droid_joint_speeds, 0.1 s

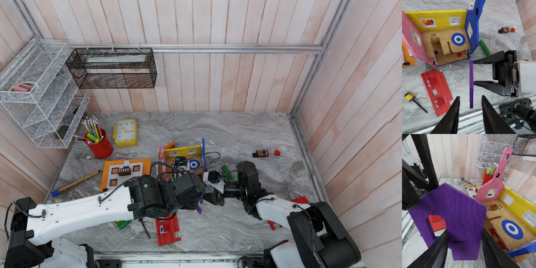R joints 23 78 23 30 -56 -26, 230 -62 143, 17 96 -24, 99 -16 7, 50. L joints -70 89 80 -53 -23 -59, 183 -26 206, 52 -28 -81, -17 -96 22, 37. Camera -124 -62 877, 64 -1 -77, -1 -100 0

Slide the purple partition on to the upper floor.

[0.00, 0.00, 0.00, -0.04, 0.00, -0.02, 0.59, 0.00, 0.03, 0.03, -0.04, -0.03, 0.02, 0.59]
